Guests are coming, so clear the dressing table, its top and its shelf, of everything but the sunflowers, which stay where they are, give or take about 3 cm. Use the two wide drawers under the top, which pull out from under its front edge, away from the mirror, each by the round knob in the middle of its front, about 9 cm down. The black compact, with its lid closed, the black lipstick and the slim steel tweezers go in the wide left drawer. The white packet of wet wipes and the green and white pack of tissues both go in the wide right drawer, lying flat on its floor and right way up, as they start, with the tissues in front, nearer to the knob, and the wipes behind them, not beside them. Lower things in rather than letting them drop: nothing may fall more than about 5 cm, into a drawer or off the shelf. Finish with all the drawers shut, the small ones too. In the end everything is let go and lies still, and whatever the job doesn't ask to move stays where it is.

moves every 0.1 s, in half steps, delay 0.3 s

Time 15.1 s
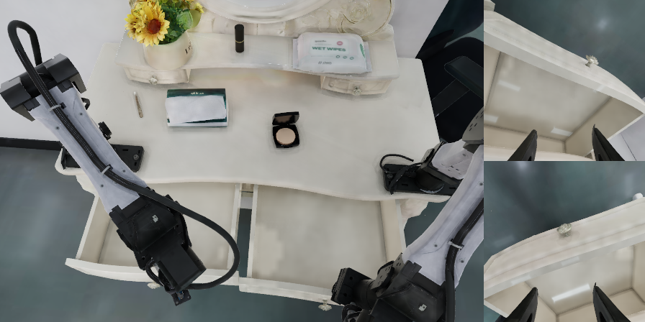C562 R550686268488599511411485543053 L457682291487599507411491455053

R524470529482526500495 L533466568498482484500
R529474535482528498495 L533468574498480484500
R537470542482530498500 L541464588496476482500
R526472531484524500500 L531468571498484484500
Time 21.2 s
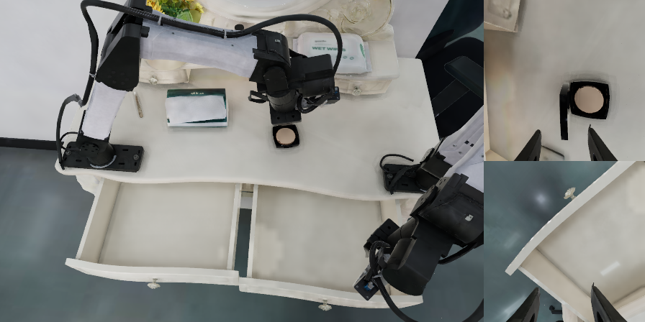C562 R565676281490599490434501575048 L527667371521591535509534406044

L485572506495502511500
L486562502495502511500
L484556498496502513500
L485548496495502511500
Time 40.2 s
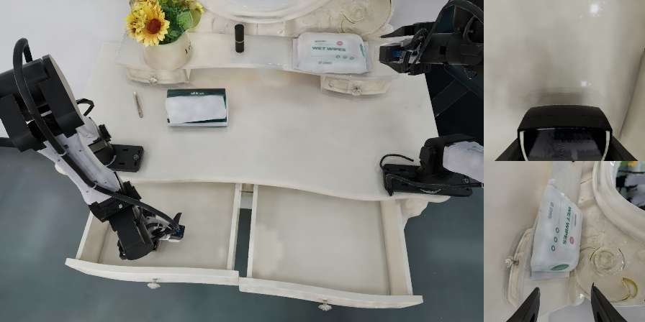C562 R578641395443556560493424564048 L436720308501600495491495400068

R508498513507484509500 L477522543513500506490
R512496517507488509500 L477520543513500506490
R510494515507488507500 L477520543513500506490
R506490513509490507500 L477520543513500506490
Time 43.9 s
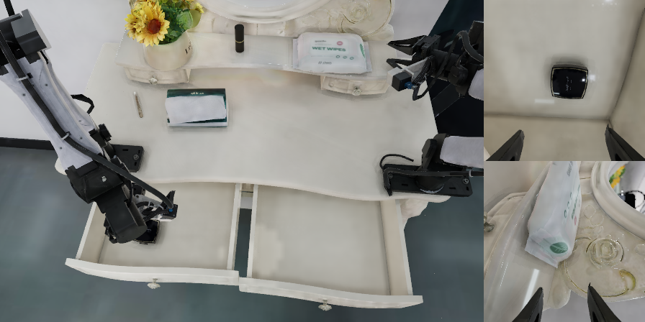C562 R587655404431531565482405525042 L433696316495600506493505400079

R488544483490498501500 L543434503494496483500
R490536483490500501500 L548446516497492478495
R490528485492500501500 L555450535501486474495
R490528485492500501500 L564444544502482469500
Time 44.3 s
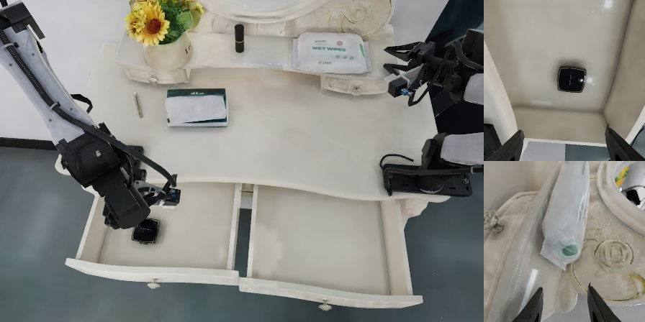C562 R587659404430530565481405524042 L438684317498600504497504400079

R492528485490500501500 L571444550502480466500
R492528485490500501500 L573446555504480465500
R495520491492500501500 L565450554506482469500
R497516494494502501500 L565450556508482469492
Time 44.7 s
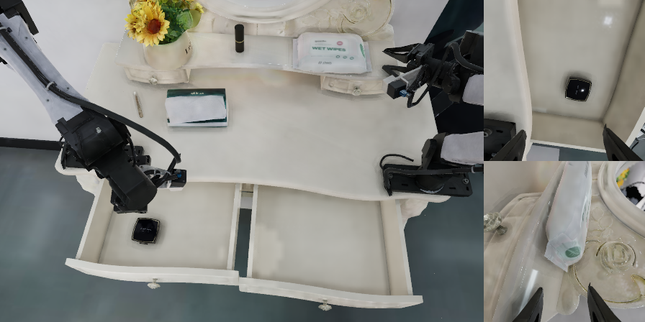C562 R586660404430530565481405524042 L444678324507600505507505400075

R500512496 L568448558508480467492
R500510496 L564450557508480467500
R492510497494498501500 L564448559508480467500
R484510500496496499500 L568446562510480465500
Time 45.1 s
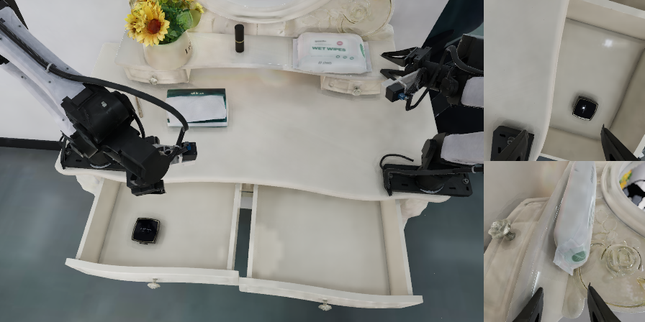C562 R586662403430531564481405525041 L453673333518598510521506402069

R480510500496494499500 L564446559510482467500
R480506504496494499500 L562446563512482466494
R481504506498494498500 L561446569514480466494
R483502510 L555450566514480470500
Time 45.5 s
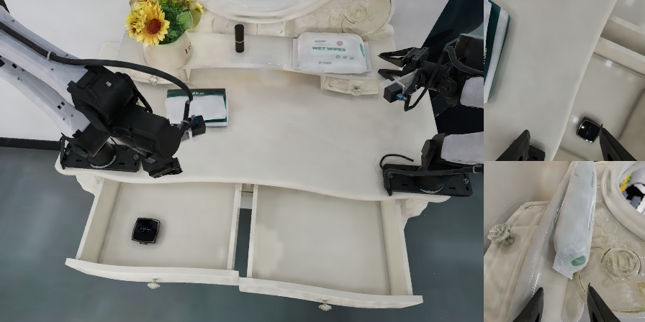C562 R584662403428531562480405524041 L461669343529594517535506406067

R481502510498496498500 L549452570516480470500
R481502512498494496500 L550452574518478469500
R483502512498496496500 L539458570519480473500
R484500514498496496500 L532464575521480477500
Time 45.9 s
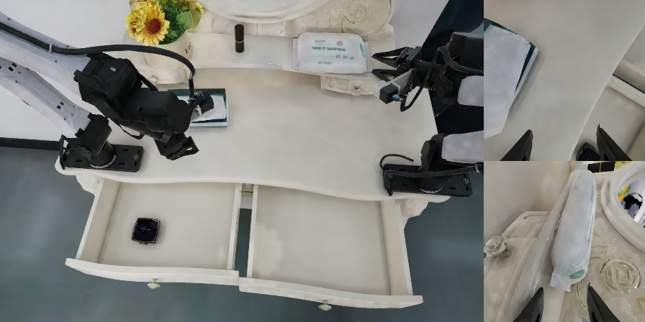C562 R580662402425531559478405523041 L470665353539589525547504412062

R482502514498496496500 L531468583523478477500
R484500514498496496500 L522476576522480481500
R493500511 L514484579526478485500
R501502510 L514488583528476484500
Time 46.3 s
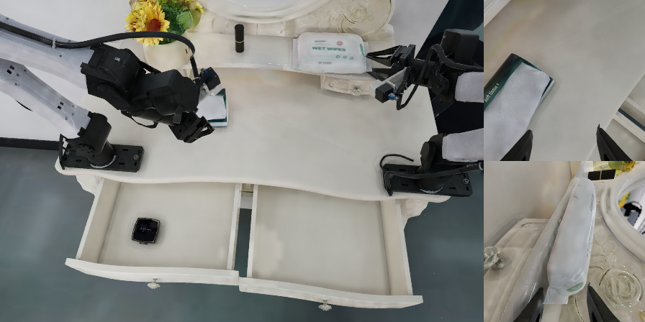C562 R576662403423532555476405522040 L478659363549580536558501419062

R503504508 L507492576525478489500
R503504508 L504496578527478493495
R503504508 L507494586529476488495
R503504508 L503496574525478493500
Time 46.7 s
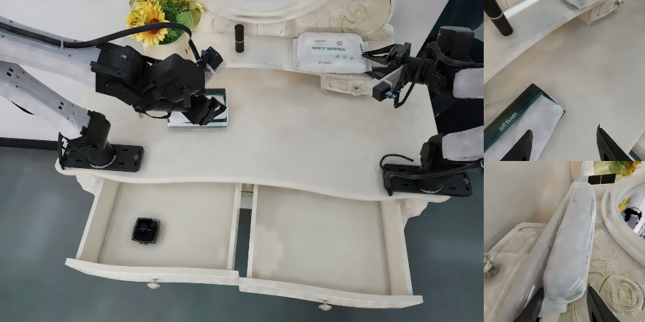C562 R575662404422533553475406522040 L483656375554568549568500427062

R505504505498502498483 L498500577526476497500
R505504505500502498483 L504496582527474493500
R503498506502502498491 L499498571526478495500
R504496503502502498480 L495502573526476497500
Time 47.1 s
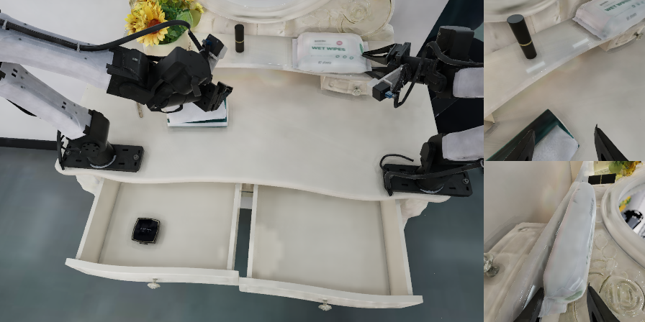C562 R574662404422533553475406523037 L487655387553557563576500435057

R504496503502502498480 L500498581527474493500
R506502499502502498482 L497502571522476497500
R505510495500502498475 L492506564520478501500
R505512493498502498476 L496500561520480498500
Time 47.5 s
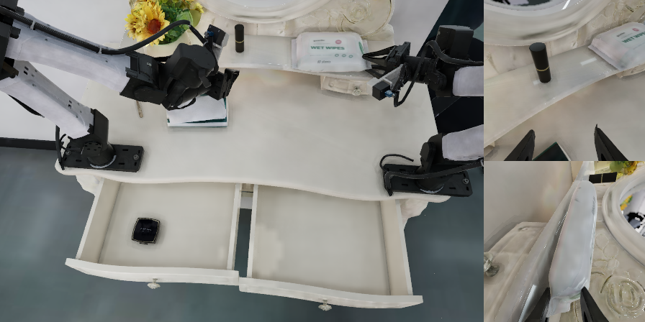C562 R575662405422533553475406523027 L490653399550543575584498445057

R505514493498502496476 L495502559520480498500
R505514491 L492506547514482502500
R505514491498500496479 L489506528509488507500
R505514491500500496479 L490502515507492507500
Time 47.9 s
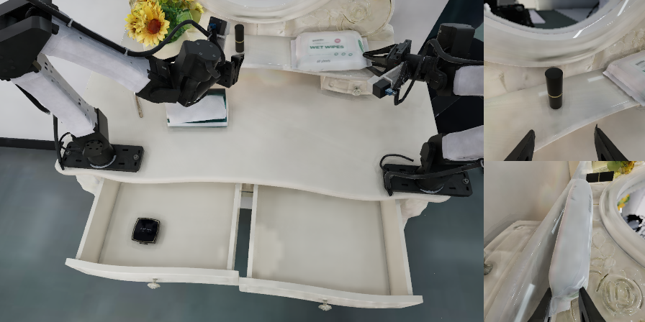C562 R575661405422533554476406522023 L492652409544530584589495455057

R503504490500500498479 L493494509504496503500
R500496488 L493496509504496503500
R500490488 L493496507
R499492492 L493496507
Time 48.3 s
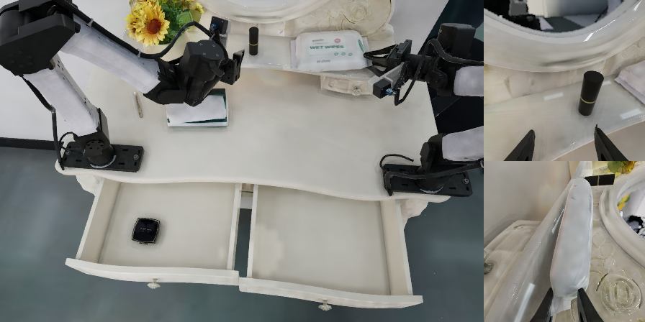C562 R575660405422533554475406522021 L492654413540527587591498459057

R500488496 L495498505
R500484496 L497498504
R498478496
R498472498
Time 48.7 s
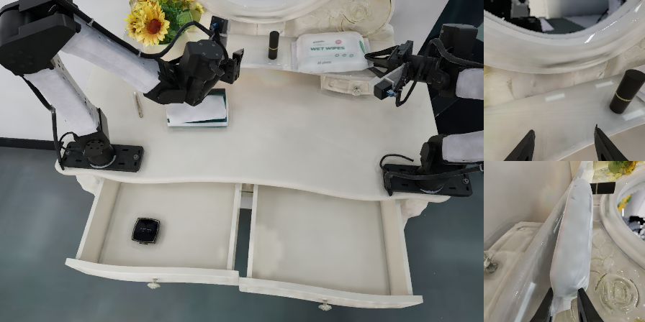C562 R575660403423534554474406523021 L491653414539527588591500460057

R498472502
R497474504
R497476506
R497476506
